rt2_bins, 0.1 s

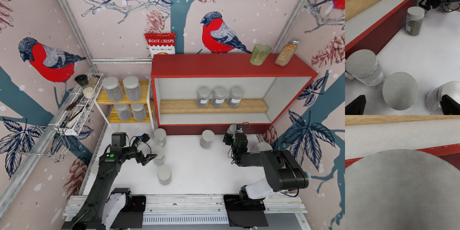R 374 -334 94, 89 -24 -40, -25 -97 1, 80. L 226 179 193, 43 -74 -51, -86 -51 1, 92. Camera -123 66 883, 65 0 -76, -1 -100 0

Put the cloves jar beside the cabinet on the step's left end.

0 127 129 129 128 130 129 50 128 128 128 128 128 128 0
